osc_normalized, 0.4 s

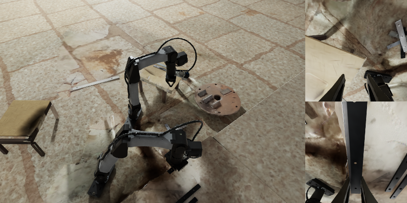R 370 -112 156, -2 -1 -100, 84 -54 -1, 21. L 211 418 234, 5 9 -99, 19 -98 -8, 43. Camera 408 -583 1112, -21 66 -72, 95 31 0

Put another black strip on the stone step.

[0.152, -0.301, -0.080, 0.004, -0.008, -0.043, 1.00, 0.218, -0.278, -0.101, -0.069, -0.016, 0.188, 0.07]
